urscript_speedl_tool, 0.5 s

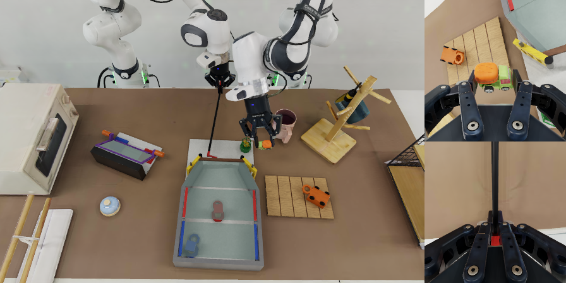R 47 837 867, 7 100 -3, -99 8 15, 9. L 184 734 510, 25 78 -58, -86 45 24, 51. Camera 886, 1 82 58, 100 -1 0

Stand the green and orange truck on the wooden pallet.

speedl(in_tool([0.000, 0.000, -0.001, 0.00, 0.00, 0.00]), a=5) # right
rq_move(255) # right
speedl(in_tool([-0.008, -0.056, 0.085, 0.13, 0.34, -0.64]), a=5) # left
rq_move(224) # left
